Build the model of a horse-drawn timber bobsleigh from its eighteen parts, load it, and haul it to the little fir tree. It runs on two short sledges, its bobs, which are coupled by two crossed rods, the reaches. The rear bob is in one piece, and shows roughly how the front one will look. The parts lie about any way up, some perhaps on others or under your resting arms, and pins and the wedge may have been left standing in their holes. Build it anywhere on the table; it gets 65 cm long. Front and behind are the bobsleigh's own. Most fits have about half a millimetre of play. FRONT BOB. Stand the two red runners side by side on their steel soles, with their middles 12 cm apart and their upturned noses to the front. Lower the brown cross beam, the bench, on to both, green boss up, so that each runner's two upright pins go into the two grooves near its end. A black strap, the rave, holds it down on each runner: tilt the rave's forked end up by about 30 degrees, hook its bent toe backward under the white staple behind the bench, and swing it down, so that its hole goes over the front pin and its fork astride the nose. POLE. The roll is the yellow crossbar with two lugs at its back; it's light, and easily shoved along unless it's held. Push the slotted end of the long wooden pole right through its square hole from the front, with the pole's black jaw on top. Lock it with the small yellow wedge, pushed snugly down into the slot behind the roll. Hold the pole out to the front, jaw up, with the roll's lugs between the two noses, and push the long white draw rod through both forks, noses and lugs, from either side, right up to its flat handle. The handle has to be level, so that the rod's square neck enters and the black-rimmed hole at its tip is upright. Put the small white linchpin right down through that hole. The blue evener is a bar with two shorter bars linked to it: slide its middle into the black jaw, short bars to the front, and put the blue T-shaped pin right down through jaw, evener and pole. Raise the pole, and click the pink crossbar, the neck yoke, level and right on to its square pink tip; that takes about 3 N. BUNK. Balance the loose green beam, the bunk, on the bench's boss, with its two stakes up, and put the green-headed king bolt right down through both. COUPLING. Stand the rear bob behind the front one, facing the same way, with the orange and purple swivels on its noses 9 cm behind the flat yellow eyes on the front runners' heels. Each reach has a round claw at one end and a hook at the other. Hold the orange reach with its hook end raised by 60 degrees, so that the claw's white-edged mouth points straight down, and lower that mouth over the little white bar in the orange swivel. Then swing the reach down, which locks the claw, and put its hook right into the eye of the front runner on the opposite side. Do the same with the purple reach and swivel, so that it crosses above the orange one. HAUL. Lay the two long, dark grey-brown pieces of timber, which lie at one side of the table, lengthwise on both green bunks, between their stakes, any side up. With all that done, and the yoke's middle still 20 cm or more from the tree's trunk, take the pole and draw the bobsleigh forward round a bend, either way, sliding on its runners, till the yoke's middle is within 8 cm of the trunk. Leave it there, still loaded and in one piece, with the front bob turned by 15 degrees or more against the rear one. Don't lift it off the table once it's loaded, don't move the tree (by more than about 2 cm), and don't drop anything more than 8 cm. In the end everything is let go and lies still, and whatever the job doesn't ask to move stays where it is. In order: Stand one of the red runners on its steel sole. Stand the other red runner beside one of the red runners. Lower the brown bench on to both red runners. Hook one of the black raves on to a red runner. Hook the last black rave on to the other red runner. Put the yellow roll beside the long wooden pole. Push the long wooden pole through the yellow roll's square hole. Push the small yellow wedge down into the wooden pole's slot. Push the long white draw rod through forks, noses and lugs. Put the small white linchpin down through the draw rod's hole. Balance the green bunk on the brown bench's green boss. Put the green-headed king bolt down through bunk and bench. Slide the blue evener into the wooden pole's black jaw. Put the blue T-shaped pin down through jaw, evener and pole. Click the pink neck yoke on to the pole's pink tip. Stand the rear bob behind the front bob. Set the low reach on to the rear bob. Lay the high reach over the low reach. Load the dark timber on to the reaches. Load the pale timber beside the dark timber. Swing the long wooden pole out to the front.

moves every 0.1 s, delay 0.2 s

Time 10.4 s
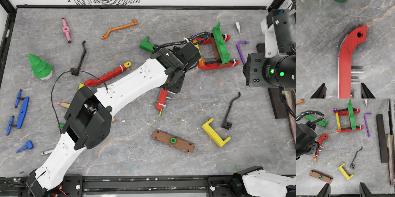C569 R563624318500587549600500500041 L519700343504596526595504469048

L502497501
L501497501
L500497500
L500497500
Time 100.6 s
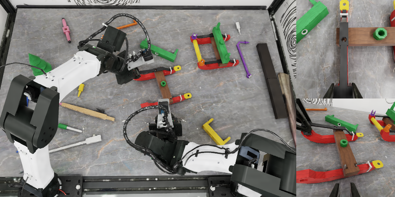C569 R517696318504540592599486502015 L494698353556581518527503404023

L501505502502500495500
L501505502502500494500
L501505502502500494500
L501505502502500494500
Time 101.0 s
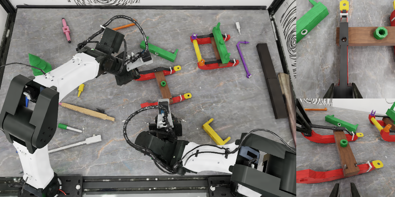C569 R517696318504540592599486502015 L493699353558579519527504404023

L502505502502500494500
L501507502502500494500
L500508501501500494500
L500506501501499495500
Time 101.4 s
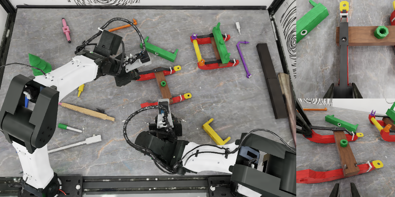C569 R517696318504540592599486502015 L493701353561577520527504404023

L500505501500499496500
L500504501
L500503500
L500503500
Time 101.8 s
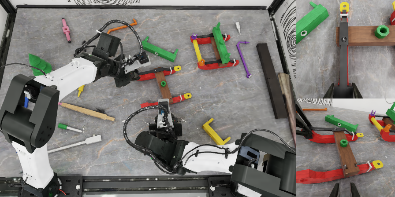C569 R517696318504540592599486502015 L493701353563575521527504404023

L500503500
L500503500
L500502501
hold
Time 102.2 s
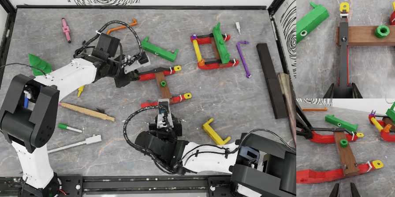C569 R517696318504540592599486502015 L493702353564574521527504404023

hold
hold
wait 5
L501501501500500500514
L501501501500500500512
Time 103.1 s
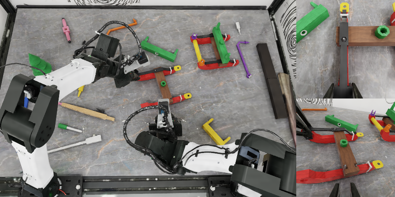C569 R517696318504540592599486502015 L493702353565573521527503404023

L500502500500500501506
L499504499
L498504499
L498504499
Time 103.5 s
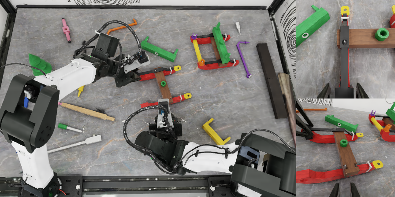C569 R517696318504540592599486502015 L494701353566572522527504404035

L498504499
L498504499
L490495494498500502500
L481487489497500503500
L468477492497496503500
L460465496499492503500
L448472512497478506500
L438487526493466510500
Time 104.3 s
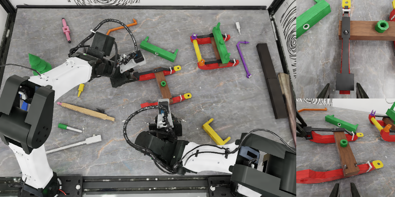C569 R517696318504540592599486502015 L488699353563574521530501405035

L427503535489455512492
L421507540488449513492
L418506540490447511495
L416508536491446510500
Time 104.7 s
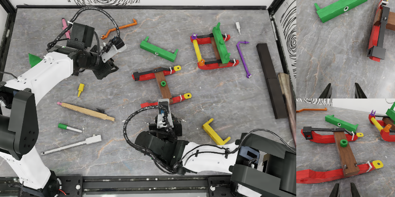C569 R517696318504540592599486502015 L470694361549580535559500419030

L424510528493452508500
L433508524496458507500
L457514518497472506500
L476520515498482504500
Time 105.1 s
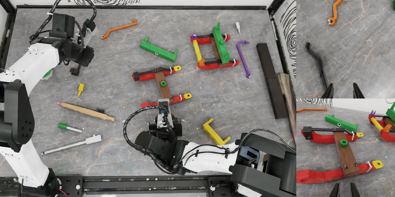C569 R517696318504540592599486502015 L446696372521586546590501457027

L490516510499491503500
L495508507500495502500
L497497507502497502500
L497494508503497502500
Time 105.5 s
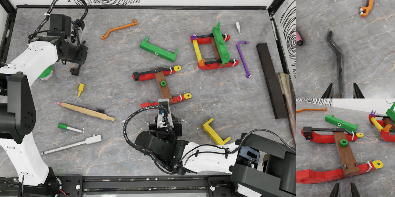C569 R517696318504540592599486502015 L438702374510589545596503473027

L498494508503498502500
L498495507503498502500
L498496506503498501500
L498498504
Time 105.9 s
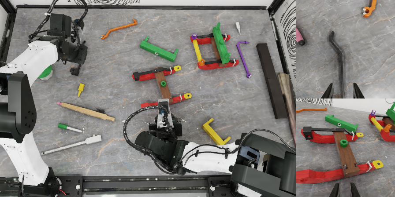C569 R517696318504540592599486502015 L437702375509589545597503475027

L499499502
hold
hold
hold
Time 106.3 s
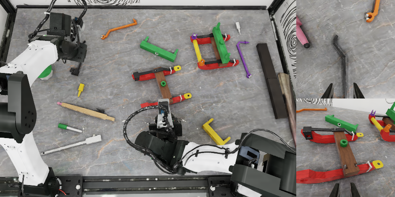C569 R517696318504540592599486502015 L437701376507588548597505476027

hold
L503508504
L506515509
L506524512
L506528513499501499500
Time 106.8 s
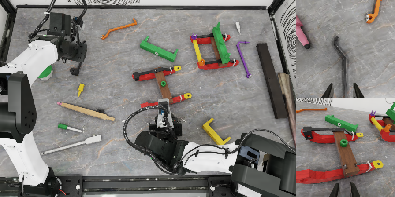C569 R517696318504540592599486502015 L437702377507587548597505477027

L505523511
L504516511
L504506508
L503501506
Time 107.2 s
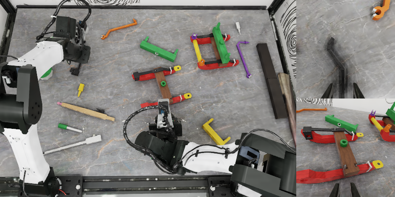C569 R517696318504540592599486502015 L438711380507589546597504476027

L503500504501501499491
L503500503500501499491
L503500502
L503502501
